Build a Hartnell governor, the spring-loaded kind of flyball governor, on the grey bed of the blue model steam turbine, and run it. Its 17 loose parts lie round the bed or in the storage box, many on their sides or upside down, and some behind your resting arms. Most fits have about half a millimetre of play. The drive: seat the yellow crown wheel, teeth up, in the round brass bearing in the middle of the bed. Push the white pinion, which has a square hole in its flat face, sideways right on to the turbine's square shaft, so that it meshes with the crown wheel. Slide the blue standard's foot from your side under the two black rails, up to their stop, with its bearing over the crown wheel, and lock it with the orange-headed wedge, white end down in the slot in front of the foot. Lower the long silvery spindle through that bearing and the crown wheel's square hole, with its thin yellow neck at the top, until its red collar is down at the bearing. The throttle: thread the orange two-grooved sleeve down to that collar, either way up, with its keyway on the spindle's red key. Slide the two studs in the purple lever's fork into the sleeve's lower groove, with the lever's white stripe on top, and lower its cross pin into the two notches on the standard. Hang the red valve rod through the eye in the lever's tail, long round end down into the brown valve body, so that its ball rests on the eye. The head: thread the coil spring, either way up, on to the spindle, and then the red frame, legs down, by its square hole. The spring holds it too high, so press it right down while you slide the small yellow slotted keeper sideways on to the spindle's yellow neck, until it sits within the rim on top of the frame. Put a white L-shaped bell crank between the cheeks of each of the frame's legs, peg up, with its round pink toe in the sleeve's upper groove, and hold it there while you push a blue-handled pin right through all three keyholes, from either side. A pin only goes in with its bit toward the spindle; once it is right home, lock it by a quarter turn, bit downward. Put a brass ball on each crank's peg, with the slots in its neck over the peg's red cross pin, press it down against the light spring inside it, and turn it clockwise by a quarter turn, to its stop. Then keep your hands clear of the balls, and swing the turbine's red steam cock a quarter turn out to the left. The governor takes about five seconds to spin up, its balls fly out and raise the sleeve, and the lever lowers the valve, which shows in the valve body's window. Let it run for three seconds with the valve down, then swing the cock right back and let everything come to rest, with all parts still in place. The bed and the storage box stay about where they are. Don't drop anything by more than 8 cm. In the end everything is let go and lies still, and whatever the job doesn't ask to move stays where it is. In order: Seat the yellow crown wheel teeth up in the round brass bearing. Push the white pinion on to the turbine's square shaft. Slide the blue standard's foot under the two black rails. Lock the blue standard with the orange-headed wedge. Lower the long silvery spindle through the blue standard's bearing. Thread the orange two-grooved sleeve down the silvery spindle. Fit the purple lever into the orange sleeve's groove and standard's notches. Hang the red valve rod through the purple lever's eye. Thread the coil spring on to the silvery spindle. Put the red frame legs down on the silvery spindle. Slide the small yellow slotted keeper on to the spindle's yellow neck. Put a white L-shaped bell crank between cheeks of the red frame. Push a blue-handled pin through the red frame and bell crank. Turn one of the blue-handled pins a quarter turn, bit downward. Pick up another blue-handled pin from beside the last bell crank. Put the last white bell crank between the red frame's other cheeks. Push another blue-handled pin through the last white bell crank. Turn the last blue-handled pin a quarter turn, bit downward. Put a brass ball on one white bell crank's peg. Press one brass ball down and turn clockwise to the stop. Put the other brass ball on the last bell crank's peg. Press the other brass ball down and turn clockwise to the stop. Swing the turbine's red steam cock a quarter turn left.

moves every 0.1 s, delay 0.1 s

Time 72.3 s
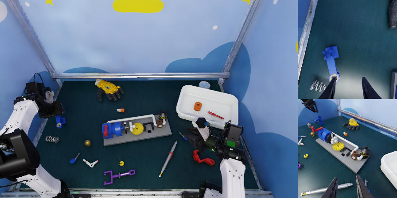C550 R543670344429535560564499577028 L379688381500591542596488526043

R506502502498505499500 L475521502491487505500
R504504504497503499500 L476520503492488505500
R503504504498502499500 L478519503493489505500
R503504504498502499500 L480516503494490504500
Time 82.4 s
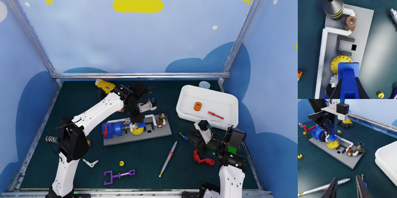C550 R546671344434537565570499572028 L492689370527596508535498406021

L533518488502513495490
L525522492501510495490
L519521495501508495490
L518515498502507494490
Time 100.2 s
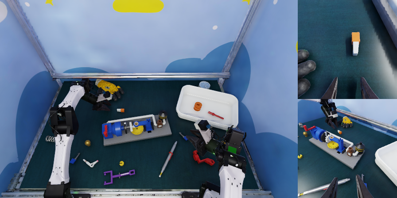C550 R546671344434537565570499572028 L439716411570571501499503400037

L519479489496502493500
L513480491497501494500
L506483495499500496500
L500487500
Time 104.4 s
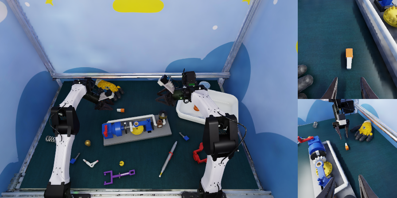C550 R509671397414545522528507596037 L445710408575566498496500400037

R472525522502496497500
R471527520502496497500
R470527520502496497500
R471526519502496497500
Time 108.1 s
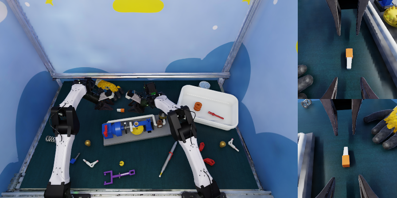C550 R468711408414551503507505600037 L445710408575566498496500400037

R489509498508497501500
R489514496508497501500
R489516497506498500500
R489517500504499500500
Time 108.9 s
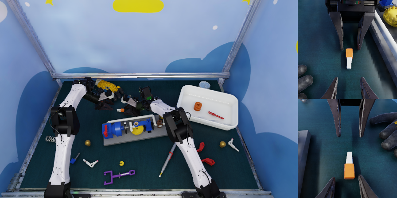C550 R461717406413549504503497600037 L445710408575566498496500400037

R493502504
R493505503
R494506502
R496505501
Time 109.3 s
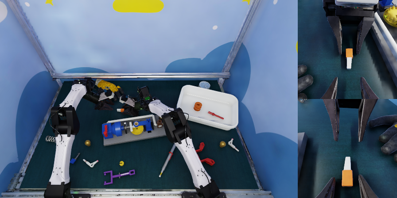C550 R458717407413549505503496600037 L445710408575566498496500400037

R498504500
R500505500
R500504500
R501504500
R501504500
R501504500
R501504500
R501504500
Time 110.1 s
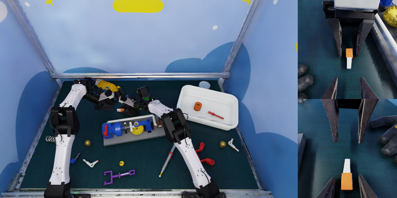C550 R457717407413549505504496600037 L445710408575566498496500400037

R501504500
R501504499
R501504499
R501504499
R501504499
R501504499
R501504499
R501504499
R501504499
R501504499
R501503499
R501503499
R501503499
R501503499
R501503499
R501503499
R501503499499500499463
R501503499499500499463
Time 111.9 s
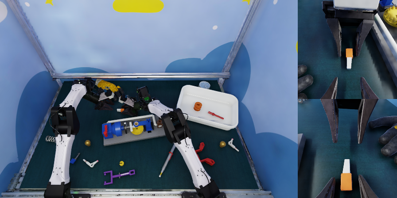C550 R457717407412548505503496600027 L445710408575566498496500400037

R501502500500500499483
R501502501500501499484
R501502501500501499484
R501502501
R501502501
R501502501
R501502501
R501502501
R501502501
R501502501
R501502501
R501502501
R512495508499504499490
R523487515498508500490
R531481519498511500490
R544470525497515501490
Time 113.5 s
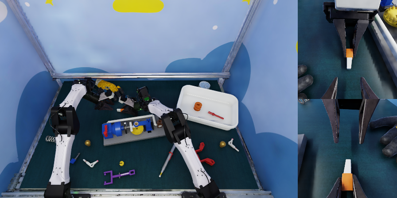C550 R457717407412547505504496600017 L445710408575566498496500400037

R557458532497519502490
R561446533497521504490
R542447525500515504490
R534436522502514506490
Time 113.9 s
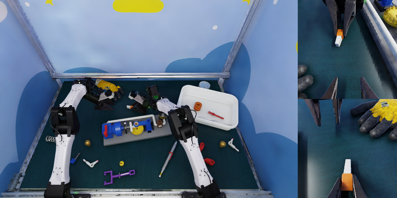C550 R474717414416552516522505598016 L445710408575566498496500400037

R531422517504513510490
R519422510506509510490
R509424511510505510490
R516417516512508512490
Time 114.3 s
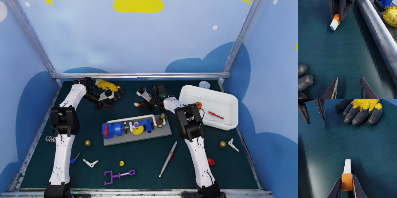C550 R484713416419554523535512593016 L445710408575566498496500400037

R512427511511506511490
R521415507509509513490
R514416511512506513490
R507423509513503512490
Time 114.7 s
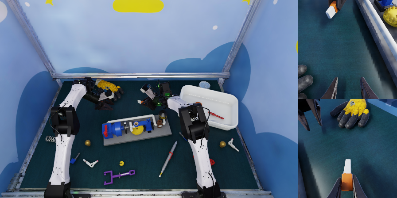C550 R490708416420553529543516589016 L445710408575566498496500400037

R512415508513506513490
R508425504511504512490
R513411496509507515490
R508414501512505514490
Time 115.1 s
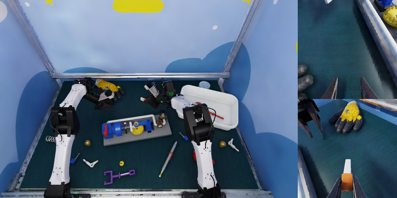C550 R494701416420550533548520585016 L445710408575566498496500400037

R503422501513502512490
R505414497512504514490
R504425496511503513490
R501413483509503517490
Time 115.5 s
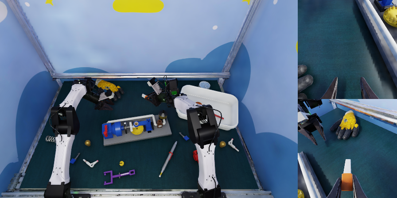C550 R496694414420547537552524582016 L445710408575566498496500400037

R498416491513501515490
R497425494513500513490
R493418486512500516490
R493427486511499514490
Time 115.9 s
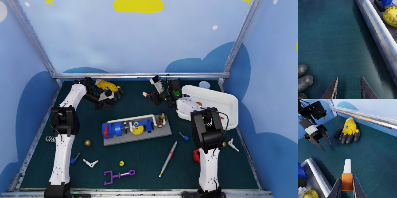C550 R498686411419542541555529578016 L445710408575566498496500400037

R488418473510497517490
R486419481513496515490
R487428483513495513490
R482424475512494516490
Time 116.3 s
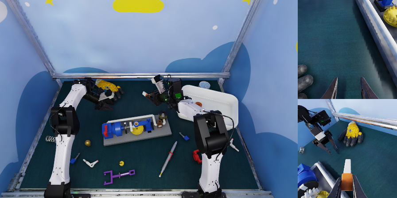C550 R497680407418538542555536575016 L445710408575566498496500400037

R486431477511494514490
R482426469511493516490
R484427477513493514490
R483427471512492515490
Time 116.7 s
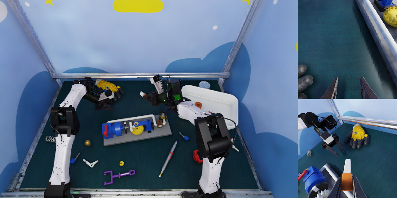C550 R494676402416535541553541574016 L445710408575566498496500400037

R486433477513493513490
R485433473512492514490
R487435477512492513490
R487434474512492513490
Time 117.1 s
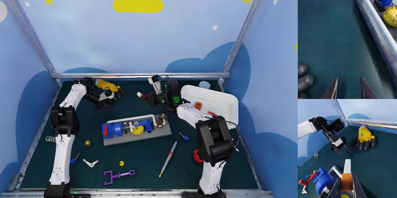C550 R490672397413531539550546574016 L445710408575566498496500400037

R486434473512492513490
R486435471512491513490
R487436473513491513490
R490438476513492512490
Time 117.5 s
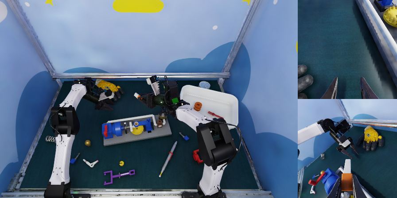C550 R487668393411528536546550574016 L445710408575566498496500400037

R492441478513493512490
R492441478513493511490
R492441478513493511490
R493441478514493511490
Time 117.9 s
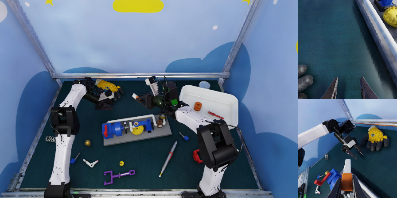C550 R485667390410526535543552574016 L445710408575566498496500400037

R494441479514493511490
R495443481514493510490
R496444484514493510490
R497445485514494509490
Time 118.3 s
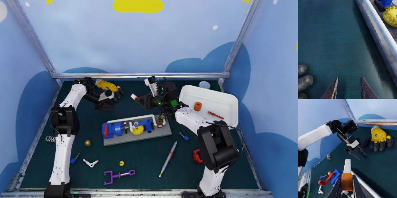C550 R484665389409524534541554574016 L445710408575566498496500400037

R497446485515494509490
R497446485515494509490
R497446485515494509490
R498450487514495508490
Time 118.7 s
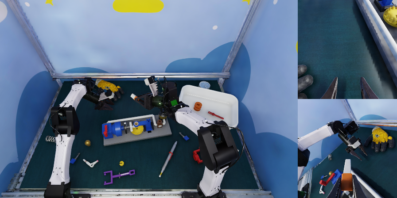C550 R484663388408522533540553575016 L445710408575566498496500400037

R499461490511496506490
R499477495507498504490
R499492500503499502490
R500500502
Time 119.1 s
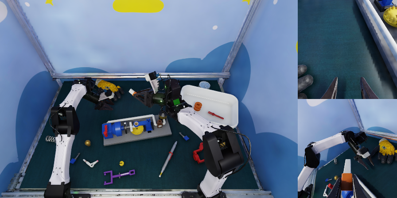C550 R483651384406513530533547582016 L445710408575566498496500400037

R500502503
R500503503
R500503503
R500503503
R500503503
R500503503
R500503503
R500503503
R500503502
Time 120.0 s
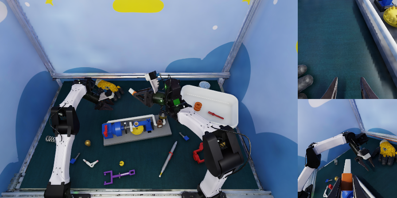C550 R483651384405511530532546583016 L445710408575566498496500400037

R501503502
R501503501
R501502501
R501502501
R501502501
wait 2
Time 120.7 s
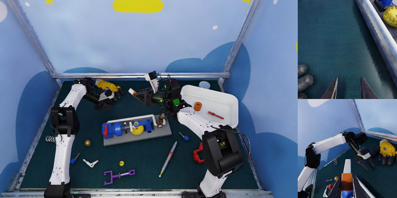C550 R483651385405512530532547582016 L445710408575566498496500400037

hold
L506479498507503503500
L512457496513506505500
L516437493520509508500
L520420493525511509500
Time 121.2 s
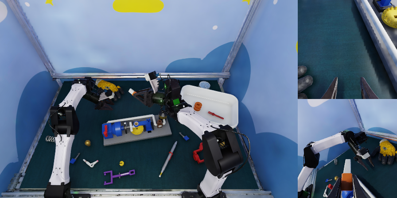C550 R483651385405512530532547582016 L446707407574568498495503400037

L520419488527512510500
L516427485526511510500
L512436481524510511500
L511441479524509511500
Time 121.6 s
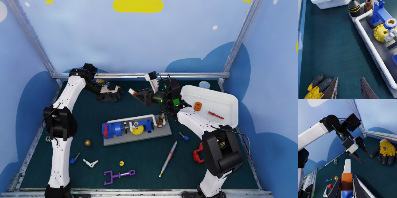C550 R483651385405512530532547582016 L453681404569572508482528406037

L510444478525508511500
L510445477525508510500
L509446479527508509500
L508448480528508509500
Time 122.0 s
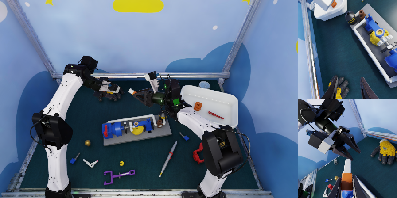C550 R483651385405512530532547582016 L458663395564575518470545416037

L506454480529507509500
L506457481529506508500
L506462484530505508500
L507465488532505507500
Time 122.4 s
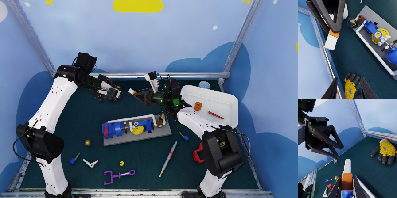C550 R483651385405512530532547582016 L461650385560574530459561432037

L507471490532504506500
L508473493533504505500
L512480501532502504500
L516484508530501503500
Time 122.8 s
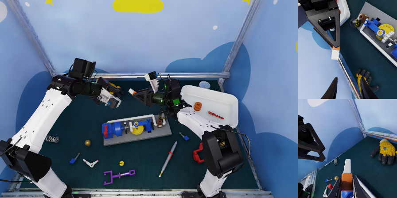C550 R483651385405512530532547582016 L465645377559569543451572451037

L517488513526500502500
L512489518520499501500
L507489519516498500500
L505488518512497499500
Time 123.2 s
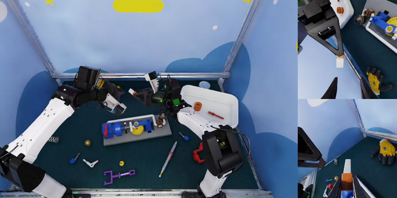C550 R483651385405512530532547582016 L470645377558562552448578465037

L505493515509498499500
L506496514507498499500
L507500514506498500500
L506502513505498500500
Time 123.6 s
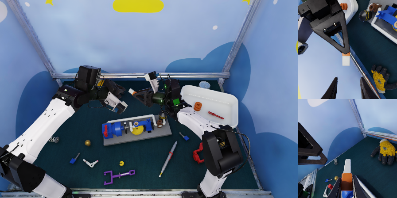C550 R483651385405512530532547582016 L471643379559559556448580470037

L505503512504498500500
L502501510504498500500
L502500510504498500500
L501501509503498500500
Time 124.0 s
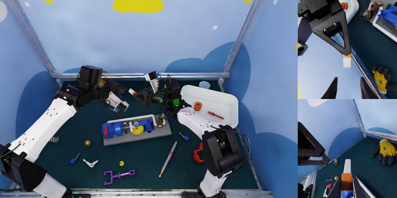C550 R483651385405512530532547582016 L472644380559559556448580470037

L501501509503498500500
L501501507503498500500
L501500505
L501499503
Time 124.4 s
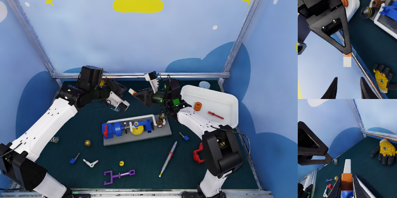C550 R483651385405512530532547582016 L472645382558558558448581471037

L501498502
hold
hold
hold
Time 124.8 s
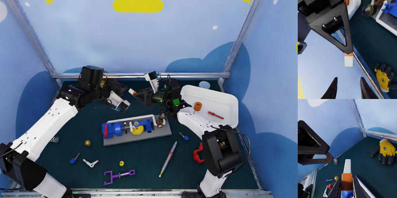C550 R483651385405512530532547582016 L472644383557557559448581472037

hold
L507505503
L512509506
L512509506
L510508508
L507505509
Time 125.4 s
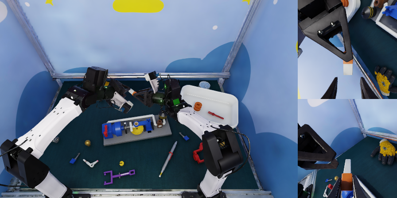C550 R483651385405512530532547582016 L476647384558558558448581472037

L507505509
L505503507
L504501506
L504500506
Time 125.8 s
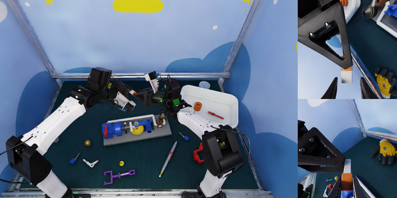C550 R483651385405512530532547582016 L477650386557558558448580471037

L505501506
L506501507
L506500507
L504498505
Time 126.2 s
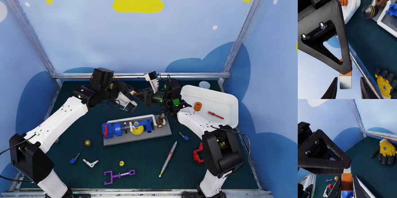C550 R483651385405512530532547582016 L479652388557558558448580471037

L503494504
L501491503
L501491502
L501492502
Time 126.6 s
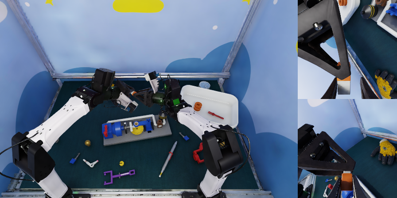C550 R483651385405512530532547582016 L479653388557558558448580471037

L501492502
L501492502
L501493501
L500496501
hold
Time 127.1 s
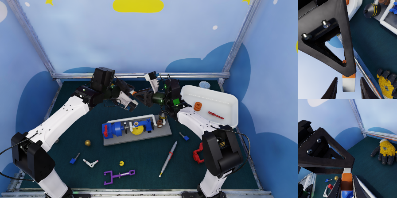C550 R483651385405512530532547582016 L480651389557557559448581472037

hold
hold
L500500500500500501463
L500500500500500501463
L501500500501501500483
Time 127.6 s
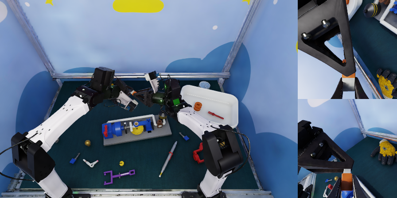C550 R483651385405512530532547582016 L480651389557557559448581472018

L500500499501501500483
L500500499501501500483
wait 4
R500500500500500499516
R500500499500500500516
R500500499500500500514
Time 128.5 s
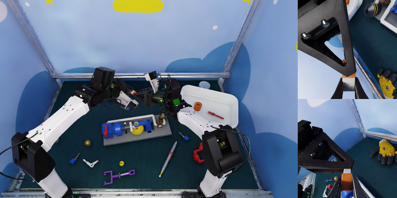C550 R483651385406512530532547582024 L480651389557557559448581473018

hold
L500498499
L500498499
L499498499
L499498499
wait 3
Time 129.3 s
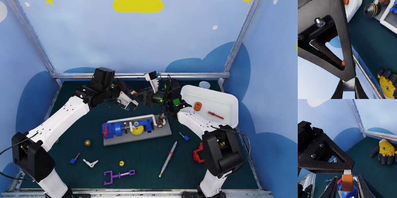C550 R483652385406512530532547582030 L480651389558557559448581473018

hold
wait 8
R511498497
R522497494
R529494489
